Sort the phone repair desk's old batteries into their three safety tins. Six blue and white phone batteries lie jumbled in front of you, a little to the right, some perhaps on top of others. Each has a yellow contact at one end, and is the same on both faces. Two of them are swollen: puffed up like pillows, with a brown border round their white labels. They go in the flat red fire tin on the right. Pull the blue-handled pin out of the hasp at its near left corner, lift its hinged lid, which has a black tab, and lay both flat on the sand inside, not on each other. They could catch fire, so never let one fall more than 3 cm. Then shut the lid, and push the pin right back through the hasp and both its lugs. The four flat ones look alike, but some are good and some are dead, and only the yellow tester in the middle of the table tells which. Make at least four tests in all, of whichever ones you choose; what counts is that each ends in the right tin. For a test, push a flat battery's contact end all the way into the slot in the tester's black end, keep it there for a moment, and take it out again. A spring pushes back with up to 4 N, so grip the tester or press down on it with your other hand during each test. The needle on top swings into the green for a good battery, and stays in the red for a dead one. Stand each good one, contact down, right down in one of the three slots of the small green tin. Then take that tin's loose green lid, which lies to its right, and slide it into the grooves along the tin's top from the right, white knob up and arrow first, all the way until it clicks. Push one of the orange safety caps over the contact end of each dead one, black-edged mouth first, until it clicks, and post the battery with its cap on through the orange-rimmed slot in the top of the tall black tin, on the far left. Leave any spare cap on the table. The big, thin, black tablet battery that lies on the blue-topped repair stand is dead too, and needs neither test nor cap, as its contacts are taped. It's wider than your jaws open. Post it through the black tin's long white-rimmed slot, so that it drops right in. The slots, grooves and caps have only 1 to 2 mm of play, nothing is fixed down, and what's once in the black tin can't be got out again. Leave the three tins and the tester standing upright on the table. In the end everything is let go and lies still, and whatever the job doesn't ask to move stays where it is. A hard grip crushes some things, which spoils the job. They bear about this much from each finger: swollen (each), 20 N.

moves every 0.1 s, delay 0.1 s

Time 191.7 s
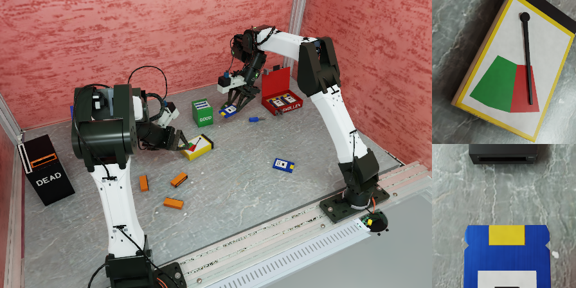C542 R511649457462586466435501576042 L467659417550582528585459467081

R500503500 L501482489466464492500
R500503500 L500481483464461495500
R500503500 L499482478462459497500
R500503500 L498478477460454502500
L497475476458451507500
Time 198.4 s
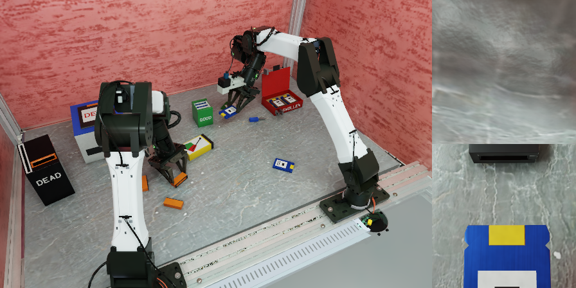C542 R511650457462586465435502576042 L470669400530593479562498579051

hold
hold
hold
R480493509502510510500 L499493496499501500490
R459486519503520520500 L499487492497501500490
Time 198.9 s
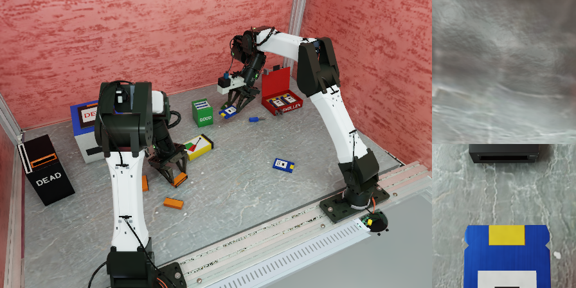C542 R511651458461586466436502577042 L470669400530593478561498579051

R439465528504528533500 L500480501501501500490
R422434538507532545500 L500475513507501500490
R429410508500529552500 L508466543526502492490
R442398476492524556500 L517458566542504484490
R469402443484513553500 L519440576559507478490
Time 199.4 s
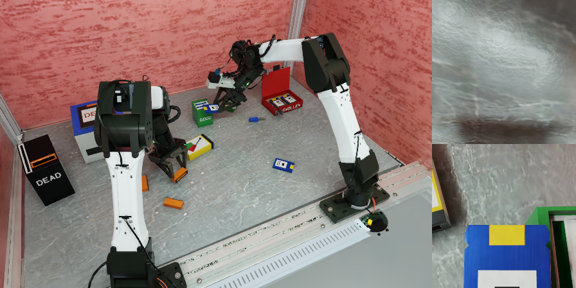C542 R493645455423561482473495596041 L473661409537593495561480577051

R482404433483505551500 L518427576570510476490
R499413427484498546500 L513412560575514478490
R511420424486493541500 L511400552578517482490
R521428424489489535500 L511390536580521487490
R526433427492486531500 L511383522581523492490
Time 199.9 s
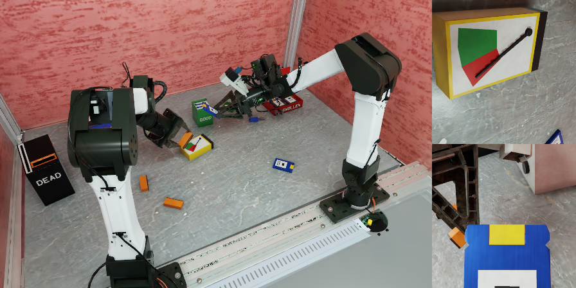C542 R497631428406524474476513596041 L476639420558566547555425537051

R531444431494486526500 L511383499581524498490
R534456432495486521500 L511383482580524503490
R531468441497489515500 L513390462579524508490
R527477451497492511500 L514396448578523512490
R512475466500496509500 L516412434575522516490
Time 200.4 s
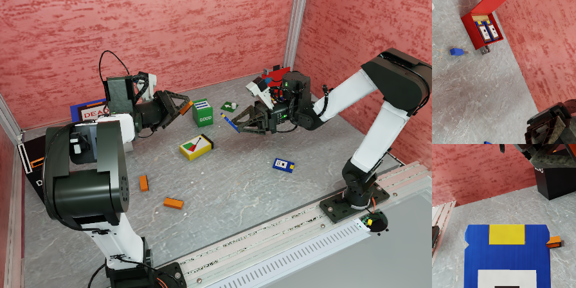C542 R511625402409503460461524589041 L478609411573517566552424461051

R499474476502498508500 L517426425572520519490
R486467484505500508500 L514446427564515521490
R481466490506501508500 L512462432557510521490
R479463493506502508500 L513476451546504517490
R478460495506502509500 L515485467536501514490
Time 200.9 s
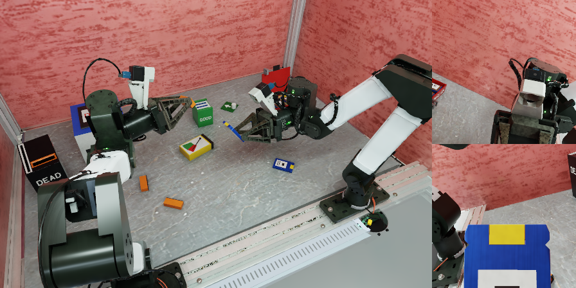C542 R508620392412501453454524586042 L482596387584492554551476417051

R483464497506502508500 L521491486527500509490
R488467498506502508500 L525495497520500506490
R493472502505503508500 L526498503515499504490
R495475502505503508500 L523502507511499503490
R496476503505503508500 L516500506510498502490
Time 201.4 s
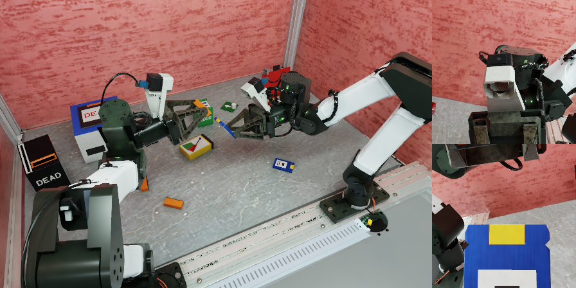C542 R505617391412500452454523586042 L492598386588490547546487412051

R497476503505503508500 L511498505509498501490
R497476502505503508500 L504493502510497501490
R497476502505503508500 L501489499511497501490
R497478502505502507500 L499487498512497501490
R498483502504501506500 L499487497511497501490
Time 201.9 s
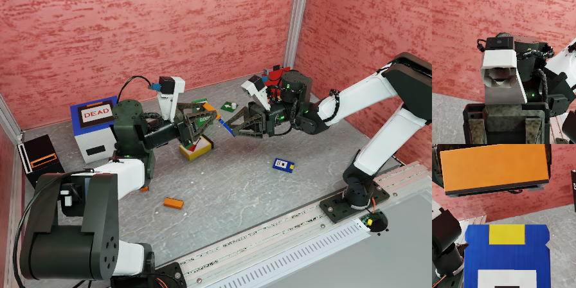C542 R504613391411498454455520587042 L495601388588492547546486412051

R499491501503501504500 L499487497511497501490
R500497500 L499487496511498501490
L499487496510498501490
L499489496508499500490
L499493497506499500490
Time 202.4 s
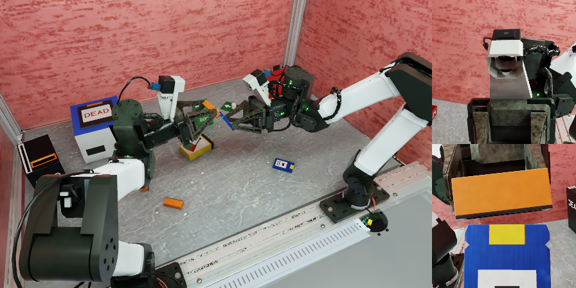C542 R504610391411496455455516588042 L495599388587489548548493413051

R501502500 L500498498
R501502500
R501502500 L500502500
R501502500
R501502499
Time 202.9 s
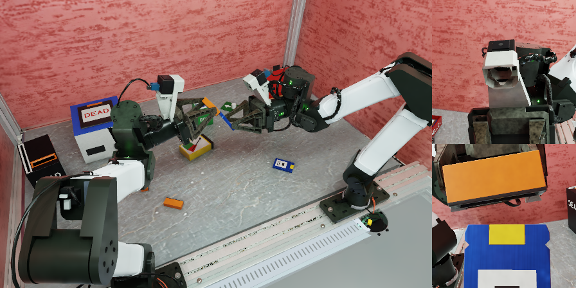C542 R504610391411496455455516588042 L495598387587487548548496413051

R501502499
R501502500
R501502500
R500502500
R500502500
R500502500
R500502500
R500502500
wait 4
R499500500499501500500 L501501499500501501490
R498498501 L501503498
R497496499498501501500 L502504498500502502490
R496495497 L502504498
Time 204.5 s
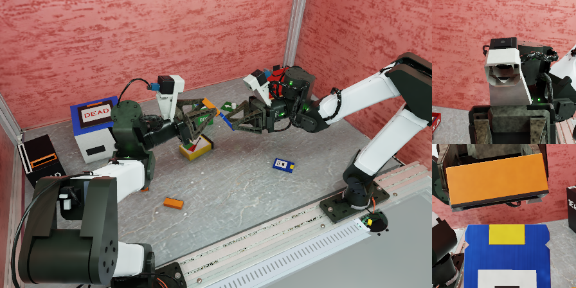C542 R504610391411496455455516588042 L495599388587488549548495413051

R495494497 L502505498500502502490
R496495498 L502504498500502502490
R496496499 L502504498
R496495498499501501500 L502504498
R496495497500501502500 L502502498
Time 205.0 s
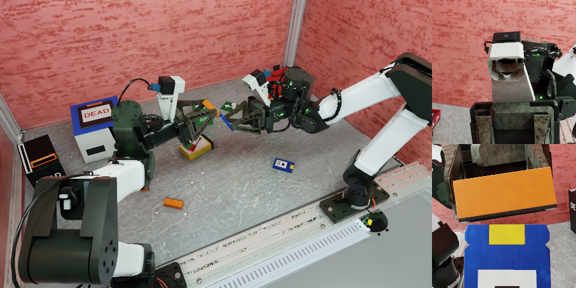C542 R503610390411495455455516588042 L495600388587489549548494413051

R496495496 L502502497500502501490
R497495496502500503500 L503502496498504500490
R497494495504500504500 L503502494497505500490
R497493495505500505500 L503502494496505499490
R497492495506500505500 L504502494495506499490
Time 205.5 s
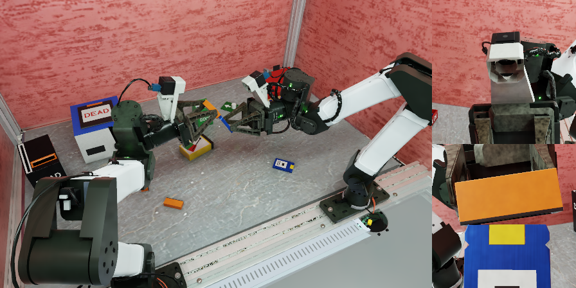C542 R503610388412495454454515587042 L495599387588489547546494412051

R497492496505500505500 L504502495495505499490
R498492498505500505500 L503502497496504499490
R498492499504500504500 L502501498497502499490
R498492499503501504500 L501501499497502499490
R498492500503501504500
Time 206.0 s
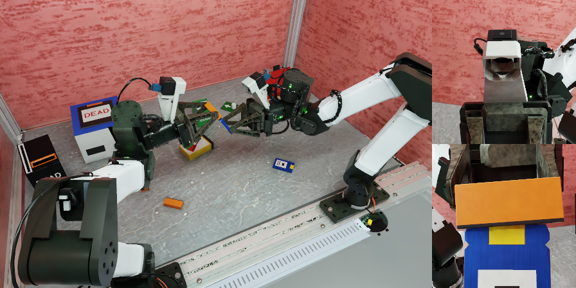C542 R502610387412495453453513587042 L496600385589490544543492410051

R498492500503501504500
R498493500502500503500
R499494500502500503500
R499494501
R499494501
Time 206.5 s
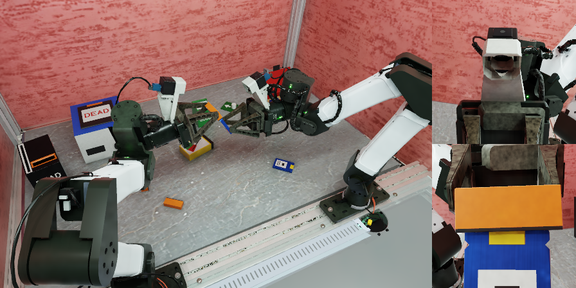C542 R502609387412494453453510587042 L496600385590490543542490410051

R499495501
R499495501
R499495501
R499495501
R500496500
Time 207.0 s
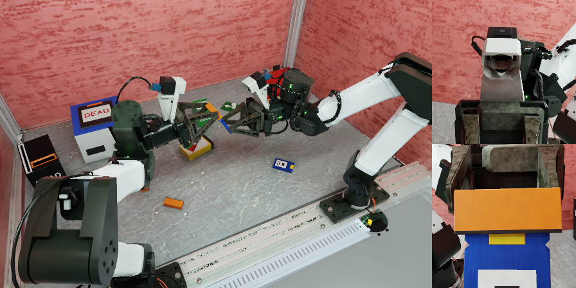C542 R502609387412493453453510588042 L496600385590490543542490410051

R500497500
R500498500
R500498500
R500498500
R500498500
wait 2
R500496500501501501500 L501503500498501500490
R499494501501502503500 L501506499496502500490
R498493501502502504500 L502507498495502501490
R498491500502502504500 L503508497494503501490
R498490500501502505500 L503510497494504501490
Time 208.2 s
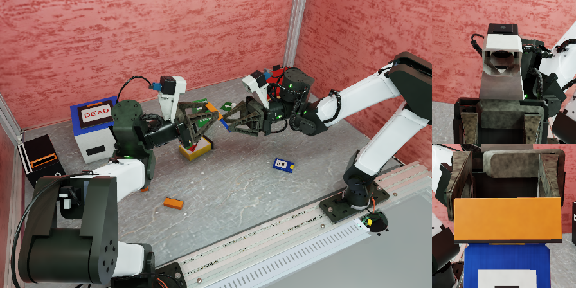C542 R502608387412493453453508588042 L496600385590491542541489409051

R497489499501503505500 L503511497494503501490
R497489500501503505500 L502511497494503501490
R498490500501503504500 L502511498494503501490
R498490500501502504500 L502511498494503501490
R498490499501502504500 L502512497494503501490
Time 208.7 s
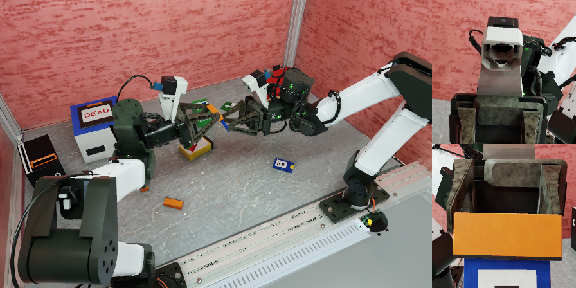C542 R501607386412491454453508588042 L497600385591491541540488409051

R498490499501502504500 L502512497494503501490
R499491499501502504500 L502512497494503501490
R499491499501501504500 L502512497494503501490
R499491499502501504500 L502511497494503501490
R499491499502501504500 L502512497494503501490
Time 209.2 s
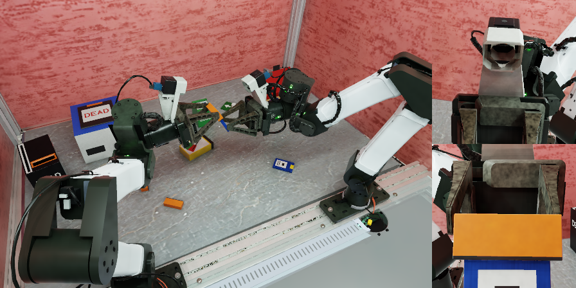C542 R501607386411491455454508588042 L497600385591491541540489409051

R500491499502501504500 L503512497494503501490
R500492499502501504500 L503513497493503501490
R500493499502500503500 L503513497493503501490
R501494499501500503500 L502515497492503501490
R501495500 L503516498492503501490
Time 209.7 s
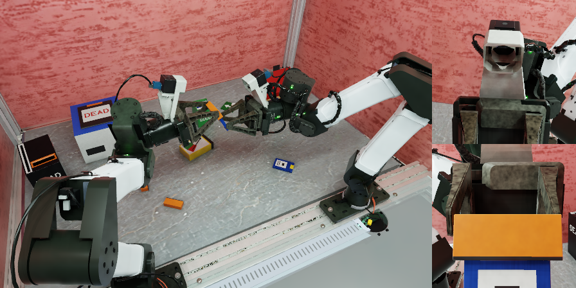C542 R500606386411489455454507589042 L496599384591491541540491409051

R501496500 L502516498492503501490
R501497500 L502517498491503501490
R500497500 L502518498491503501490
L502518499491503501490
L502519499490502501490
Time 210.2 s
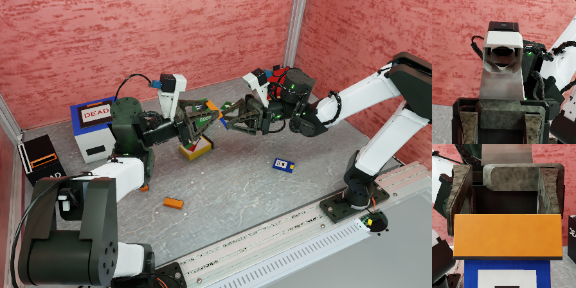C542 R500605386411488455454506589042 L497598384591490541540492409051

L502519499490502501490
L502520499490502501490
L502520499490502501490
R502501498500498499521 L500511501494501500490
R505503496499496498521 L498502502498499500490
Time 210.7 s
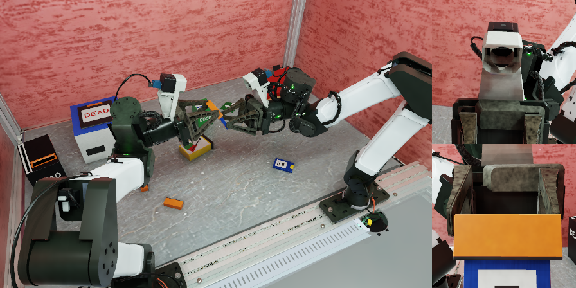C542 R500603386412486455454503589047 L497599384591491540539490409051

R514509500498496496514 L498500502
R522532506494496487500 L499492499505498499490
R525545513490498481500 L499490498506499499490
R525553517488499478500 L499490498506498499490
R518554513486499478500 L498490498506498499490
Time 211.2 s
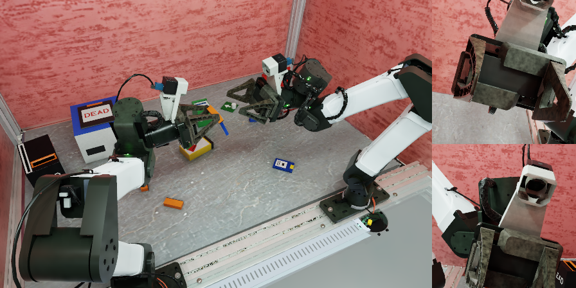C542 R509593389414478454456485589062 L497601385592494540538485409051

R511554510484499478500 L499490498506498499490
R505552504483498478500 L498490498506498499490
R501550503483497478500 L499492499504499499490
R500548502483497479500 L499494499503499500490
R499549503483498479500 L499497500
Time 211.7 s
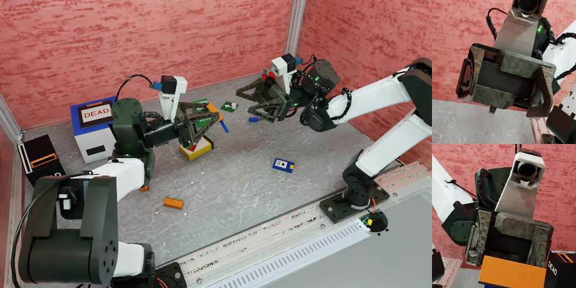C542 R512594390414479454456484589062 L497599384591491540539490409051

R498549504483498478500
R497550505483499478500
R497546505483499479500
R496538504485499482500
R495529504488499485500
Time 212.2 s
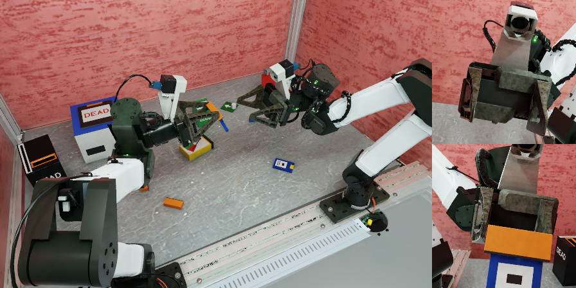C542 R513601390413484454454494589062 L497599384591491540539490409051

R495522504490500488500
R496517504492500491500
R497513503494500493500
R498510502496500495500
R499506501497500496500
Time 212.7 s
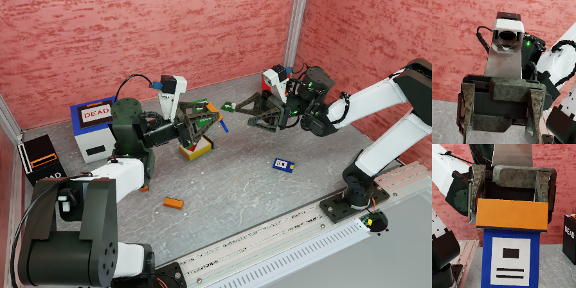C542 R512606391412488455454504589062 L497599384591491540539489409051

R500503500
hold
R500498500
R501497499
R501496499
